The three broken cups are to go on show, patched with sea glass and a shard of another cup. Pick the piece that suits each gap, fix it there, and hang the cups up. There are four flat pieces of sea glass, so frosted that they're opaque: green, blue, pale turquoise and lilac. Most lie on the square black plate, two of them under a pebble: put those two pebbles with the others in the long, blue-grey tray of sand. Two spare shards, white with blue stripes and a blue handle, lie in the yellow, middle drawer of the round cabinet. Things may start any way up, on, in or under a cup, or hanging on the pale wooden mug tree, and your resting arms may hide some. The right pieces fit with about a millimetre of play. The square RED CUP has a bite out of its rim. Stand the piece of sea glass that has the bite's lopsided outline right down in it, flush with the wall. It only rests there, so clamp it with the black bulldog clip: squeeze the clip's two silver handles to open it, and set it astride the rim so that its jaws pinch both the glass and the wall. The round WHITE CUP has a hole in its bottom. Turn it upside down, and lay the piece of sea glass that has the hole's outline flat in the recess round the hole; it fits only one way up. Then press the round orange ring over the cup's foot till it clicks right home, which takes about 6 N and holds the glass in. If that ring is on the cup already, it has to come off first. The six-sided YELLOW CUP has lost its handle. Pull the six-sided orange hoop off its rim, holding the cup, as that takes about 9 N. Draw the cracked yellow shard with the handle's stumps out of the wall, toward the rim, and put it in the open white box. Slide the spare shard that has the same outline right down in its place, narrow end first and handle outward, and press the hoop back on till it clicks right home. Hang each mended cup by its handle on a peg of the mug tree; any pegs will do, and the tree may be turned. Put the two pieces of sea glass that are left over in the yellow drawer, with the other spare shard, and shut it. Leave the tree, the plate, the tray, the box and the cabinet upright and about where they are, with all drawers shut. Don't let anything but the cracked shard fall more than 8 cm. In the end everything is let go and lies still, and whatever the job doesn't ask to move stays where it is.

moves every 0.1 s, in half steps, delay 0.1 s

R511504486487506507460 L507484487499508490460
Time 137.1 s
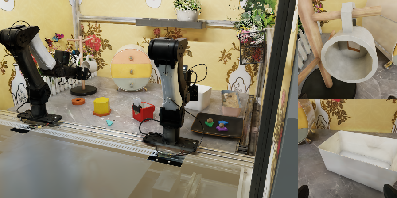C520 R536603559507519598600504492095 L410600620533527590594503465094

R521508470473514513460 L514466475499516482460
R530506459463518520473 L521450467497522475460
R532522456452520525493 L527452465494526472470
R532556448439522533500 L537480489490522476480
R525574441432522537500 L544496516489518483495
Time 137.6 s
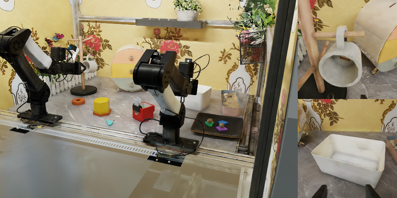C520 R542598554516531594598508481050 L412591616544520587590492456026

R523562438436522535500 L537496523493512487500
R523542438443522531500 L524482518501508490500
R525530438448522530500 L516462507510506490500
R525528438449522528500 L513456507513504493500
R523530438446522528500 L511462506511504494500
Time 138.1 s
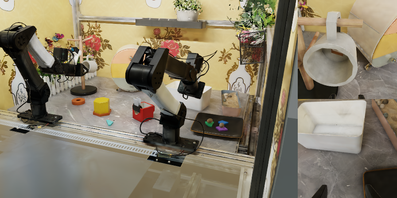C520 R549604544520563575591517462050 L415596618548526584588486454026

R520526438449520526500 L511462506511504494500
R521520436451518524500 L510468504508504494500
R524514436452520523500 L508480503506502497500
R523512438452518523500 L504492501
R520512438452518523500
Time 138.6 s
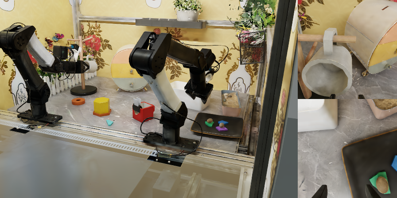C520 R555608534516585550581517444050 L416591619550521584587486452026

R520512435452518523500
R520510435452518523500
R517506438453518521500
R514504443458514520500
R508502449463512517500
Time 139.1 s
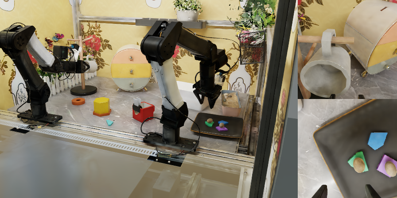C520 R561610525508597523571511431050 L416591619550521584587486452026

R503500460473508513500
R500498466477506511500
R500496469480506509500
R504496470480508509500
R504498470479508510500
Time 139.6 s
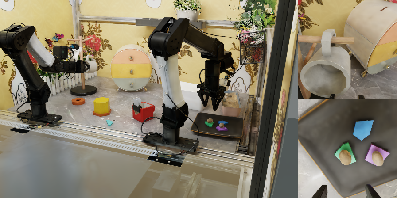C520 R563611521503599511567506426050 L416591619550521584587486452026

R504498470479508510500
R504496473482508510500
R499494476486506508500
R496494482489506506500
R494494486492504506500
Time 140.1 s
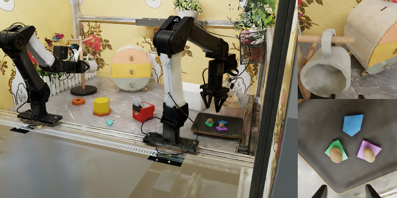C520 R564612518500600504565503424050 L416591619550521584587486452026

R494494486493504504500
R494494489494502503500
R494494489494502503500
R496494490494502503500
R497494494
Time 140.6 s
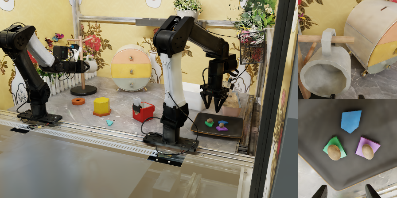C520 R564611517499600502564502424050 L416591619550521584587486452026

R499498496
hold
hold
hold
hold
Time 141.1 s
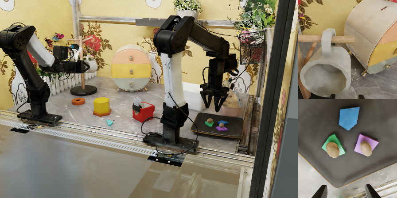C520 R564611517498600500564502423050 L416591619550521584587486452026

hold
R500504514501486499490 L510502516501502501500
R501508527501470499490 L521506530503504503500
R503514540503458500494 L527504538504504504500
R506514551504450499500 L528494537510504504500
R509532545506456497500 L524482530514504503500
R509550540507462496500 L518482524513504501500
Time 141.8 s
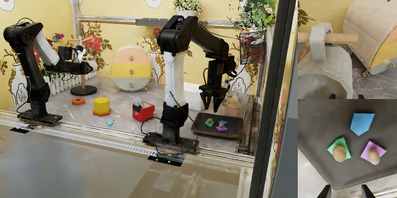C520 R563614521496600498577502436040 L420595625551525583586487451026

R506560525507474496500 L511484514511502500500
R500566517504482499500 L508484506510502501500
R501556513506488497500 L506486500508502500500
R503546514506492497500 L503488500507502501500
R501536513506492497500 L503488500507502501500
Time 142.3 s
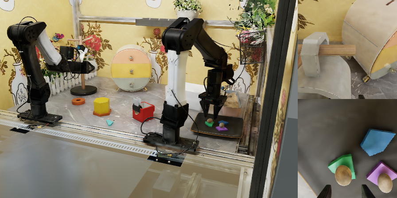C520 R564624523497600499582502443040 L421594627551523583586488450026

R500532511506492497500 L503488500507502501500
R497522508504492499500 L503490500506500500474
R494516506503494500500 L503492500506500500474
R494510506503494500500 L501496499503500500490
R493510504503494500500 L499502499500500500491
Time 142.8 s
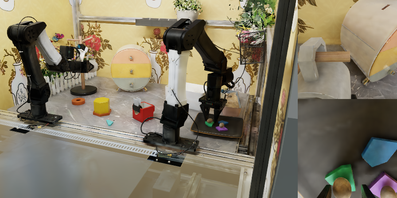C520 R565627524498600500582502443040 L422593627552521583585490449009

R492510503501494501500 L499502499500500500491
R492510503501494501500 L499502499500500500491
R493506501
R496504501
L497498497
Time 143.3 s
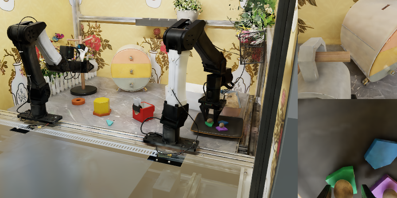C520 R564628524498600501584502445040 L422593627552521583585490449009

L494494494
R499500501500500500471 L493490493
R499500501500500500471 L493488490
R499500501500500500485 L494492492
R500500500500500500494 L497498494
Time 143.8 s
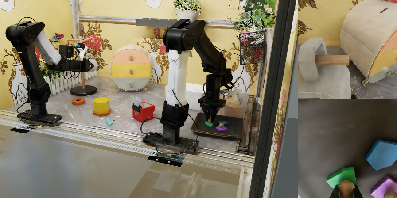C520 R564628524499600501584502446017 L422591626552519583585490449009

R501474501500504500494 L510502487
R503446506500506500494 L523500480
R517432523503520497504 L533496476
R531426542507534493500 L535494473
R537444551508546492500 L530496476
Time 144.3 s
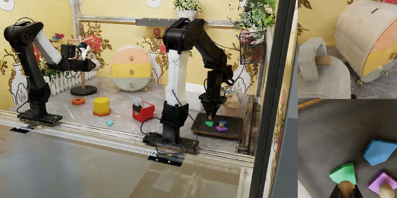C520 R567622528500600502581501442017 L427590623554520582584491447009

R537466551507552493500 L528496477496494499491
R538486549504556496500 L527496479496492499492
R542490551504558493500 L528494480496492499492
R548486557507560490500 L516494490497492497492
R551482559507560487500 L503490500499492496492
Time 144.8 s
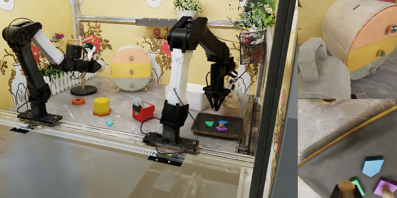C520 R573619538503600505561502421017 L435591617554522581584492446008

R555482561508560486500 L493486507500492497492
R557482559508560486500 L496486504500494497492
R558482558507560484500 L499486504
R559482557508560483500 L500484503
R558484558507560484500 L503484503
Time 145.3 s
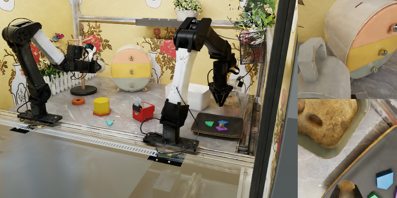C520 R581618550510599506533502406017 L433591618551523583586492449008

R558484555507562484500 L503486503
R558486555507562484500 L501492501
R558488552507562484500 L500498500
R542490531503546489500
R537506517501536490500
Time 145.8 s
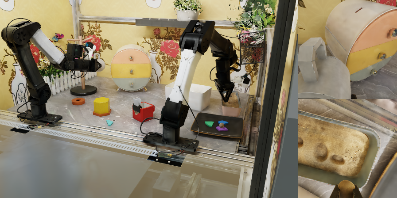C520 R590618562519598507502507400017 L434589618551521583586491450008

R530516507500526492500
R531522508500522492500
R534522511500518492500
R534512514501516490500
R533504513503512489500
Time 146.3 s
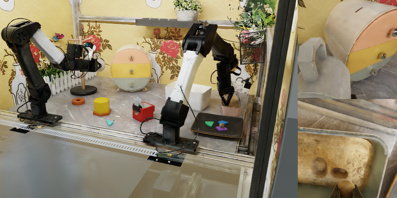C520 R591624562518598503491504400017 L434589618551521583586491450008

R531500511503510489500
R530502507503508489500
R528508506501508490500
R527512504501506490500
R524510501500506492500
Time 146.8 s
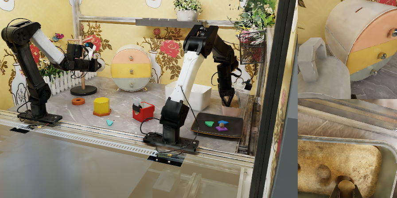C520 R593625564520598505490507401017 L434589618551521583586491450008

R521508499499506493500
R520506497497506492500
R518504496497506492517
R518504496499506493517
R517504494497506494511
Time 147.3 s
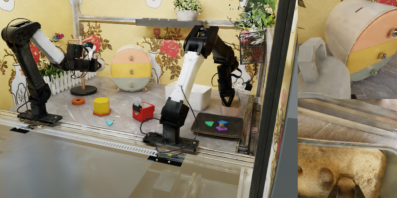C520 R594626565521598505490507401033 L434589618551521583586491450008

R514504494497504494500
R511502494
R508498497
R506496497
hold
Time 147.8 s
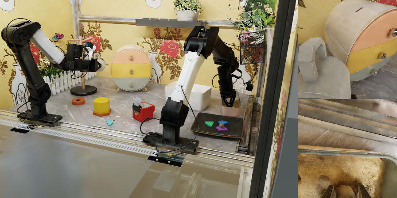C520 R596627564524597503488506401033 L434589618551521583586491450008

hold
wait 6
R489472497 L497492475497504497492
R480448494500498503500 L496484448493508493492
R465436473500490503500 L503484435487512487492
R452424458501484501500 L511500435479516487492
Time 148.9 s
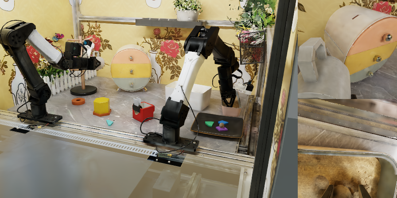C520 R594625562523597501488504401033 L433582613554515583584487447008

R445426448501478501500 L520524443470520490492
R439448439499470504500 L523536446465522493492
R439474436499466507500 L524532448466524492492
R436490431497464508500 L527522448467524487492
R459490456500472506500 L523518463475518492492
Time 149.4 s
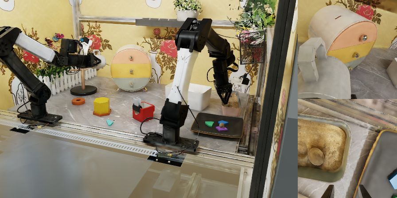C520 R583617548520598502502501400033 L437581604565520573575472441008

R463484460503470503500 L524512462476518490492
R460484458503466503500 L525506460475520489492
R449488441500462506500 L527496456476522484492
R450484436501458507500 L532488450475524480492
R450486436501454507500 L535482448473526479492
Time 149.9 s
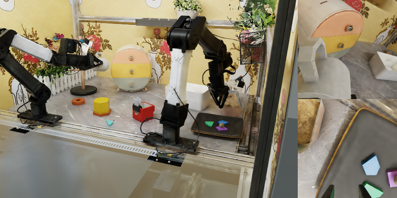C520 R575615537518598504519500402033 L441581597575522563565457437008

R456492445500460506500 L532484453476524482492
R456494445499454507500 L534480449475526480492
R456494442497450508500 L537476443472528477492
R460494438497444511500 L542472435467532473492
R463492441496440513500 L542468432466534472492
